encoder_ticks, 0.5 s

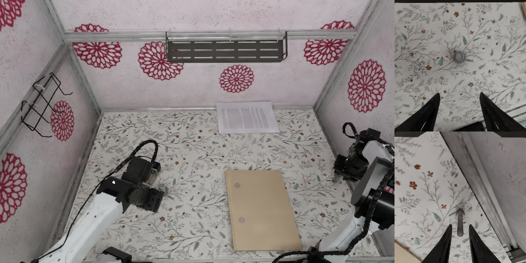R joints -33 109 79 -51 -1 0, 324 -509 56, 13 -8 -99, -53 -85 0, 30. L joints -21 62 46 -54 1 0, 215 221 116, 34 -13 -93, -37 -93 0, 70. Camera -123 56 882, 64 0 -77, -1 -100 -1
1671,3287,2942,1464,2040,2044,30,1813,2749,2569,1438,2054,2052,70

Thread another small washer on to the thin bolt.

1917,3097,2785,1459,2033,2041,31,1813,2749,2569,1438,2054,2052,70
